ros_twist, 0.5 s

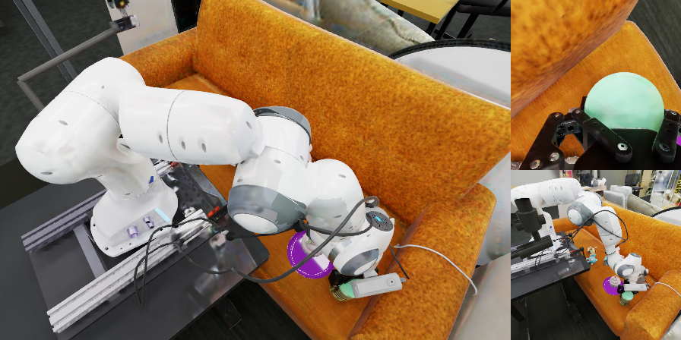R 368 -489 69, -17 -19 -97, -86 50 5, 84. Camera 1 -451 1056, 35 43 -83, 78 -63 0

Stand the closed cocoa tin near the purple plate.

twist: {linear: {x: 0.000, y: -0.001, z: -0.017}, angular: {x: -0.01, y: 0.00, z: -0.01}}
gripper: {position: 0.043}
